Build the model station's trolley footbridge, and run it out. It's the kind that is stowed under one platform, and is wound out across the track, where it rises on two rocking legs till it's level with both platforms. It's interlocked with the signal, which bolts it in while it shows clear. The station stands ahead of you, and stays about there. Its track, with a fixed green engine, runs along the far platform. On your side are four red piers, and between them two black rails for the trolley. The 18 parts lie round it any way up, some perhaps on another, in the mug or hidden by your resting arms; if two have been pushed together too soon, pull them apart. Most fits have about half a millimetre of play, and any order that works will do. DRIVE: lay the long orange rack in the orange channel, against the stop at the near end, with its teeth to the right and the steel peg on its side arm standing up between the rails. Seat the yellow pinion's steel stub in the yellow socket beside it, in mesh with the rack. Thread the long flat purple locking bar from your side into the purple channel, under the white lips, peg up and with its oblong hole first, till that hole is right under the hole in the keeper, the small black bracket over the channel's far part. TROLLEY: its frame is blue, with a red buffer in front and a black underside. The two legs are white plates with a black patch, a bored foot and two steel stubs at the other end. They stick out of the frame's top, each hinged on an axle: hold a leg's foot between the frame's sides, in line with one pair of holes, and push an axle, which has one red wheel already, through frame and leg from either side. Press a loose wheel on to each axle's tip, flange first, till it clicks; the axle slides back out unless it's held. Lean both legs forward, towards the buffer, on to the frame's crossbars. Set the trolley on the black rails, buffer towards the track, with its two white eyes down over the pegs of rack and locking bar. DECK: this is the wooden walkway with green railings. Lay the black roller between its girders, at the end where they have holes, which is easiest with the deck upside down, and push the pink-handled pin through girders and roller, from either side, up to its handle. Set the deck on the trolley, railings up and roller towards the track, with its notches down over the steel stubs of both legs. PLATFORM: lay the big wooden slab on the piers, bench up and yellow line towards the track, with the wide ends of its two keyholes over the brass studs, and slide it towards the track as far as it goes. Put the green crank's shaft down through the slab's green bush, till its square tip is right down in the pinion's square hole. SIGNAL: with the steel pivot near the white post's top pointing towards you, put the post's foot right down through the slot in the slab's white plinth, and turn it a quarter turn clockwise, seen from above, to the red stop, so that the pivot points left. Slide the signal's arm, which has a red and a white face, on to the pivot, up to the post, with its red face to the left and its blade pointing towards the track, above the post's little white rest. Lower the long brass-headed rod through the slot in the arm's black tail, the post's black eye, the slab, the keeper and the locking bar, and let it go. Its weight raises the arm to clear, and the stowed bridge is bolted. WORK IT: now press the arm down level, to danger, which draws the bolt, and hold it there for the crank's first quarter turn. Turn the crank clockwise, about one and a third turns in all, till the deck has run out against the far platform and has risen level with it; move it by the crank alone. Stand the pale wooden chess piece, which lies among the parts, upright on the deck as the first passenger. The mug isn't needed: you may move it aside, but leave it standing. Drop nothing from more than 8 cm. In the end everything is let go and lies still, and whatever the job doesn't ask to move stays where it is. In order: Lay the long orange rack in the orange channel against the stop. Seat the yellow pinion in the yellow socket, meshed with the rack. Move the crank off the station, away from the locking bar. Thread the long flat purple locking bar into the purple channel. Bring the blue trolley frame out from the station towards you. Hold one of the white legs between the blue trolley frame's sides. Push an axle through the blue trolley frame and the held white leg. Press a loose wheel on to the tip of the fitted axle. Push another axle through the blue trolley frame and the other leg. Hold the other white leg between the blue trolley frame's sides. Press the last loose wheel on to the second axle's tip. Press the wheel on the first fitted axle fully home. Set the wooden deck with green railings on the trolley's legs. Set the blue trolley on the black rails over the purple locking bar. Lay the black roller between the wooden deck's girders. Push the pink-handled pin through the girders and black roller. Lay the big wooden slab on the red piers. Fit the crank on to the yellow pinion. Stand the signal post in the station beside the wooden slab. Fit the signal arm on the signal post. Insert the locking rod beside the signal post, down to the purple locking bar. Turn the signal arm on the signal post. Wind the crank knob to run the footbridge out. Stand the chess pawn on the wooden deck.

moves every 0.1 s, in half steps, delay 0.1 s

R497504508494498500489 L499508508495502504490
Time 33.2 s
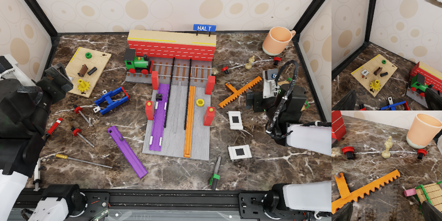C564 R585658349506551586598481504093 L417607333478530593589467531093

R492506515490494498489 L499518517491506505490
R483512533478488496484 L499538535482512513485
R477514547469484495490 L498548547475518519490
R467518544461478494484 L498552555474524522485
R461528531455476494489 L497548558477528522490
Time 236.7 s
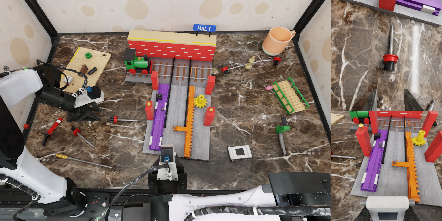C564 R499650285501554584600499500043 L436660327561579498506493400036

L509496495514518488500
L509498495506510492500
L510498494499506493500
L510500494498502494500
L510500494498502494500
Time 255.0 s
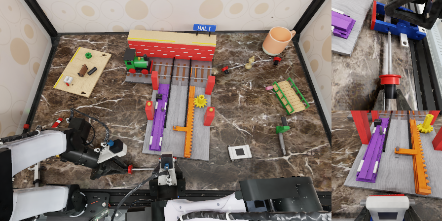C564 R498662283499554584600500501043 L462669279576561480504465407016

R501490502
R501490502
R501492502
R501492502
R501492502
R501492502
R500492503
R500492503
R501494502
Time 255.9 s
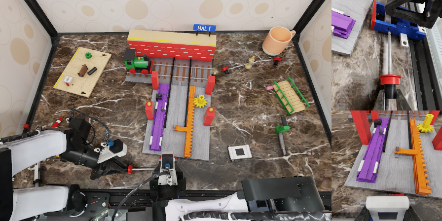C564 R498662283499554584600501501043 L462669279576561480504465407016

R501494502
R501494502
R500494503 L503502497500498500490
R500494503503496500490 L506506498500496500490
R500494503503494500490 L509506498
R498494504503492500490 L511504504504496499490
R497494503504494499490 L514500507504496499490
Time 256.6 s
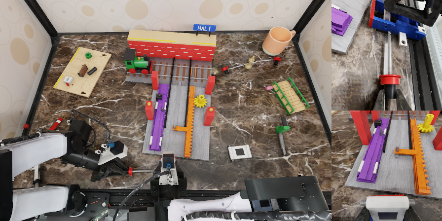C564 R499661283497554584600502502043 L463670278576561480506462408016

R497496503504496499490 L514498509504498499490
R497496503 L512498511
R497496503 L508498512
R497496503 L505498509506498498490
R498496501 L504498507507500499490
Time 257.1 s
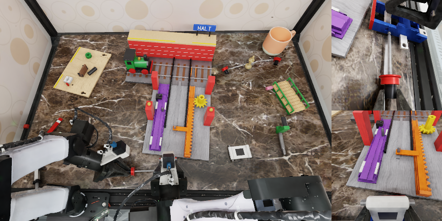C564 R498661283496553584600502503043 L464670278577561481507462408016

R498496501 L504498507507500499490
R498496501 L502498509507500499490
R500496503 L502498509
R498496501 L502498509507502499490
L504498507507502499490
L502500509507502499490
L502500509507502499490
L502498509507502499490
L504498507507502499490
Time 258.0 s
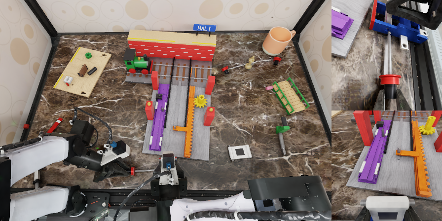C564 R498661283496553585600502504043 L464670278577561481507462408016

L502498509507502499490
L502498509507502499490
L502498509507502499490
L504498507507502499490
L502498509507502499490
L502498509506500498490
L501498507
L501498507
L502498506
L502498506
L502500506
L502500506
L499500508504502499490
L496498511502504499490
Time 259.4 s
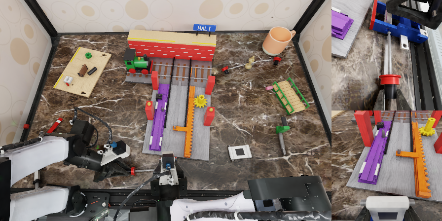C564 R498661283496552585600501504043 L464670278577561481507462408016

L496498511
L499496511502506499490
L504496507
L508496506
L511496506
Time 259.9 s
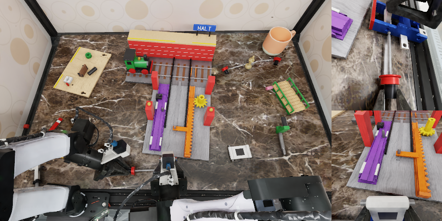C564 R498661283496552585600501504043 L464671278577561479505461408016

L514498507
L515496508
R496500501 L516496510
R494502500 L517496507
R493502501 L518498508
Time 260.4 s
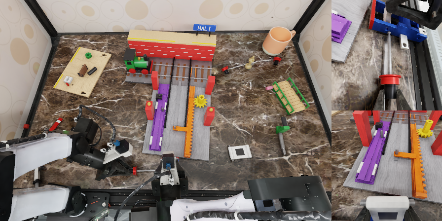C564 R500660284498552585600497504043 L466671278576561478505460408016

R490502501498500507490 L515498508
R487502501498500510490 L500500500500500500490
R486502499498500513490 L500500500
R486502499498502513490
R486502499498502513490
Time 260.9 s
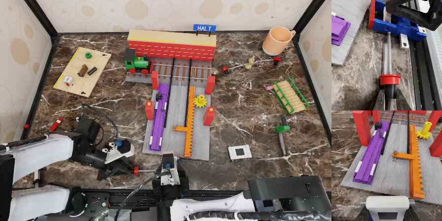C564 R500660284498552586600495505043 L467671278576561478505460408016

R486502499498502513490 L496502498500498497490
R486502499498502513490 L493502495500494494490
R486502499498502513490 L491504492500492494490
R486502499496502511490 L491504492502490493490
R489502499498502510490 L489502499505494496490
R492502499498502507490 L487500506506498498490
R494502500498502507490 L491500508507502499490
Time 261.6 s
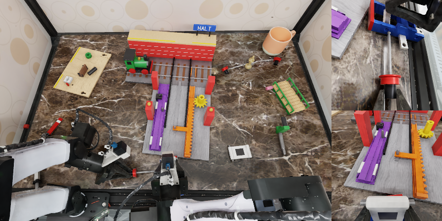C564 R499660284496552585600499505043 L465671276579558481509458410016

L494500508506502500490
L497500508506502500490
L497498508
L498498507
L498498507
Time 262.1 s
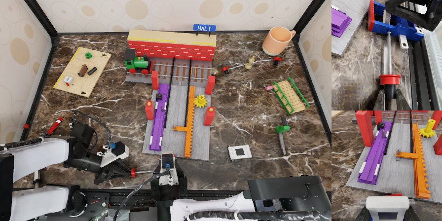C564 R498660284496552585600500505043 L465671277580558481509458409016

L498500507
L498500507
L498500507
L498500507
L498498507
L498498507
L498500507
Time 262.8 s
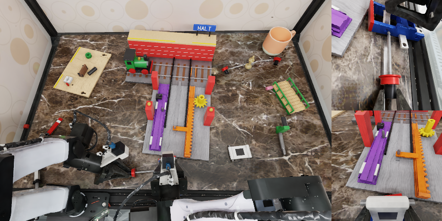C564 R499660284496552585600500504043 L465671277579558481509459409015

L498500507
L497500505
L498500504
L498498504
L500500506
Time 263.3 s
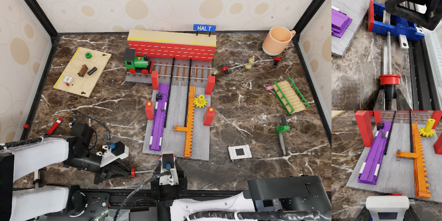C564 R498660284496552585600501504043 L465671277579558481508459409015

L498500504
L500500506
L500500506
L500500506
L498500504
L498500504
L500500506
R503500500 L498498504501498502490
R504500502500498500490 L498498504501494502490
R508500503 L497498503501492502490
R508500503500496500490 L497498503500490503490
R508502503 L497500500498492501490
R510502502502494493490 L497502497496494501490
R510502502502496490490 L497504497496496501490
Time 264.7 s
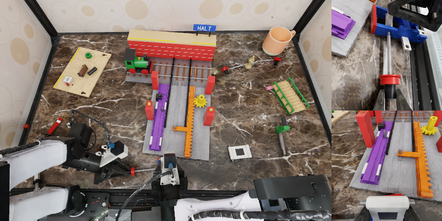C564 R498660284492552585600506505043 L464670277580558484511461409015

R511502501502496490490 L499504498
R513500502504496489490 L499504498
R513500502504496489490
R514500504502498487490
R514500504502498487490
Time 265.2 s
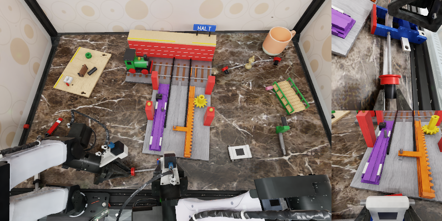C564 R498661284492552585600507506043 L464670277580558484511460409015

R513500502502498487490
R514500501502498487490
R514500501502498487490
R513500502502498487490
R514500504502498487490
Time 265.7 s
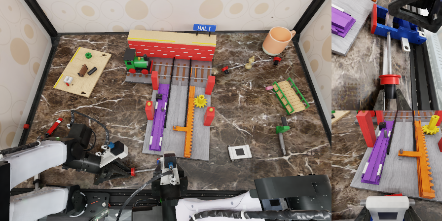C564 R498661284492552585600507506043 L464670277580558485512459410015

R513500502502498487490
R514500501502498487490
R513500502502498487490
R513500502502498487490
R513500502502498487490
R514500501502498487490
R514500501502498487490
R513500502504498489490
R513500502504498489490
R513500502504498489490
R513500502504498489490
R514500504504498489490
R510500505504496489490 L506500498500498500490
R507500505502496490490 L510500496500496500490
R504500505502494490490 L516500497
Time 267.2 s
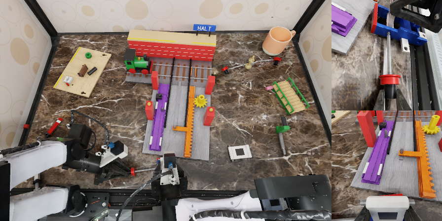C564 R497661284491552585600506506043 L465671277580558486514459410015

R503500503503494492490 L520500501501496502490
R500500503502492493490 L521500503
R497498503500492494490 L520500504
R494498502500494497490 L521500506
R496498501 L521500506
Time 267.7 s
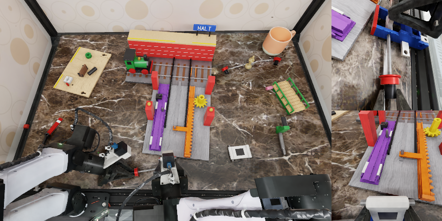C564 R498661284491552585600501510043 L468671277580559487516458411015

R494498500 L521500506
R490500498 L522500507
R500500500500500500490 L500500500500500500490
R500500500500500500490 L500500500
hold
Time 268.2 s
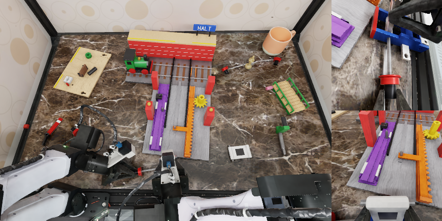C564 R498661285491552585599500510043 L470671277580559486516457411015

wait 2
L507500502502504499490
R502498499501498502490 L512500505502506499490
L514500507503506497490
L517500507504506499490
L519498507
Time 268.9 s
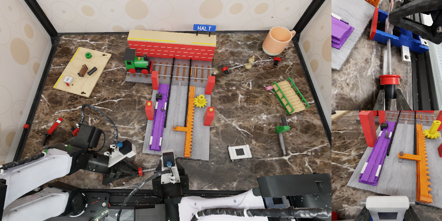C564 R499661285491552585599500510043 L471671277580558485515457411015

L518498506
L518498506
R496498498 L520498504
R493498498 L518498506
R500500500500500500490 L500500500500500500490
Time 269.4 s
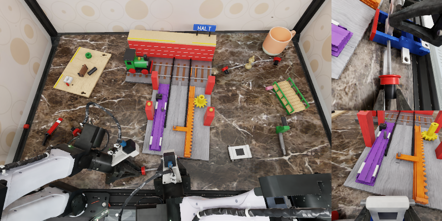C564 R500660285492551586599497511043 L474671278580558485514457411015

R500500500 L500500500
hold
hold
hold
hold
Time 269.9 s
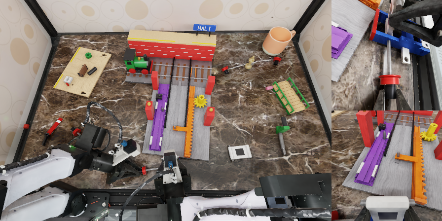C564 R501660285492551586599497511043 L474671278580558485514457411015

R499500498498502501508 L500500500500504500508
R500500497500504503500 L500500503500506500500
R500500497498506504500 L500498503500508500500
R502500496500508506500 L500496506502510499500
R502498496500508506500 L500496506503510497500
R502498496498508504500 L500496506503510497500
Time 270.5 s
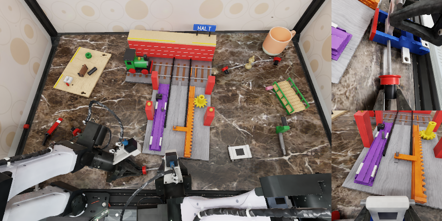C564 R501661285493551585600501508044 L474671279579558481511456411016

R499498496500506503500 L501496504503508497500
R497498497 L500496503504506499500
R496498498 L500496503
R496498498 L500496503
R497498500 L500496503
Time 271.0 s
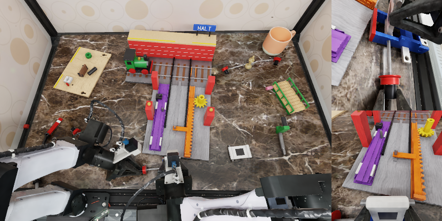C564 R501661284493552585600502507044 L474671279579558480509457410016

R497498500 L500496503
R497498500 L500496503
L500496503
L500498503
hold
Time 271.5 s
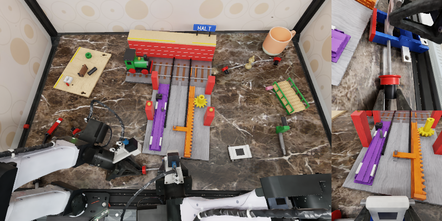C564 R501661284493552585600503506044 L474671279579558479508457410016

L503498503
L503498503
L503498503
L503498503
L503496503
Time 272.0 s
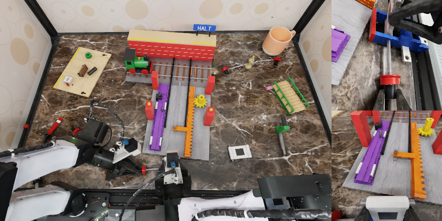C564 R501661284494552585600502505044 L473671279579558479508457410016

L503496503
L503496503
L503498503
L503496503
L503496503
L503498503
L503498503
L503498503
L503498503
L503498503
L508496503
L514496504
L513496502
L517496504
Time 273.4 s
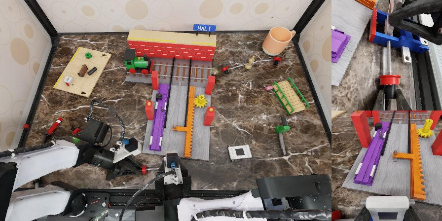C564 R501660284495551586600501506044 L474671279578558479508457410016

L518498503
L517498504
R494498500 L518500503
R494498500 L520500504
R492498499 L517500504
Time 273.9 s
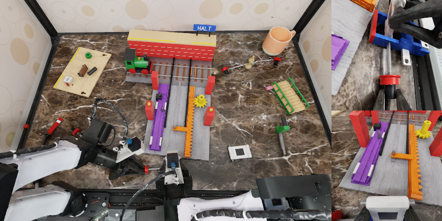C564 R502660284496551586600498506044 L476671279578559479508457410016

R489498499498500507500 L518500506
R486498499498502510500 L521498506
R486500499498502510500 L519498507
R483500499498502513500 L500500500500500500500
R480500499496502514500 L500500500
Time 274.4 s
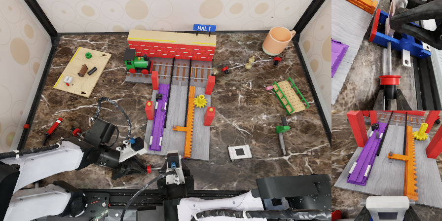C564 R504660284498551586600495506044 L478671279578559479509457410016

R480500499497502515500
R480500499496502514500
R482500497497502518500
R482500497497502521500
R483500499497500524500
R485500497498500525500
R485500497497502524500 L507500499
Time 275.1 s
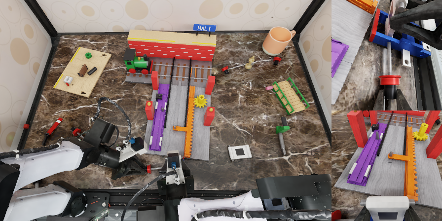C564 R504660285496550587600497506044 L478671279578559479509457410016

R483498496496502522500 L513500499
R485498497494502521500 L513500499
R482498497494502521500 L517500501
R482498497494502521500 L523500502
R480498496494502521500 L520500501
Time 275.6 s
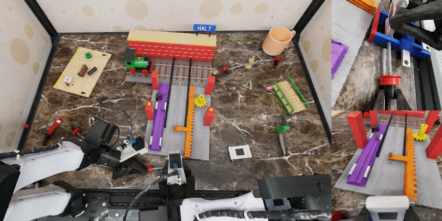C564 R504660285496549587600496506044 L479671279578559479509456411016

R478500496493502522500 L523500502
R500500500500500500500 L500500500500500500500
R500500500 L500500500
hold
hold
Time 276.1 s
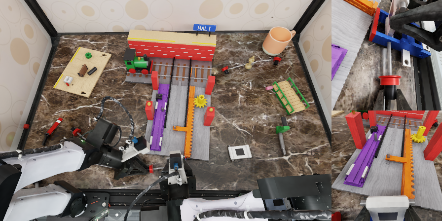C564 R505660285497548588600495506044 L480671279578559479510455411016

R497500500498500501514
R497500500498500501509
hold
R508504501
R510504499
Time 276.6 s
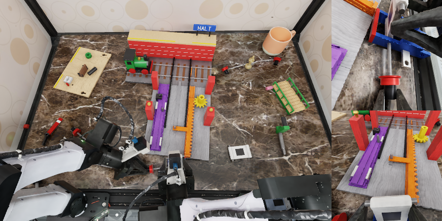C564 R503660285495548588600498506053 L480671279578559479509455411016

R510504499
R510504499
R509500492
R510496484
R511482467
R512472453
R513456454
R515448463498502494500
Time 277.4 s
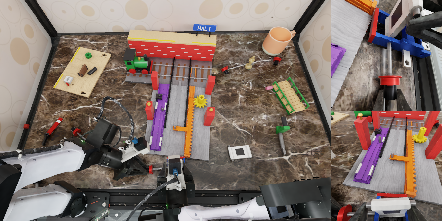C564 R503655279494547588600499508053 L479671279577559478509455411016

R518436481495504494500 L503500503500498500508
R520424493493506492500 L503498503
R533404514484510488495
R541394528474514485495
R554386538464516483495
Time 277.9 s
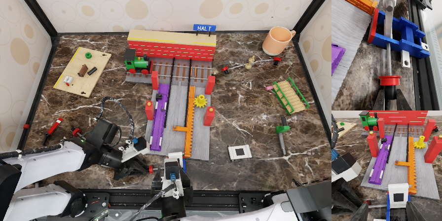C564 R499639278492550586600507505049 L480671279578559478510454412016

R566386543459514480500
R582396537456508477495
R592406529455502476500
R592448536450498472495
R586484544447494472500
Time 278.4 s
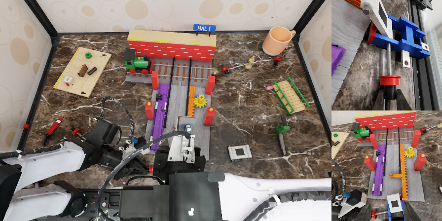C564 R507613289498566575599513492042 L480671279578559478510454412016

R571528552448488474500
R553552549449480478500
R534560545451476487500
R525558547456472495500
R519552550463470503500
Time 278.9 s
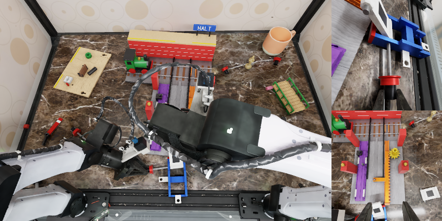C564 R519617306506582557599501489041 L480671279577559478510455411016

R518544551467468508500
R505530527474470509500
R506524529481468511500
R512522535483466514500
R522522547486466517500
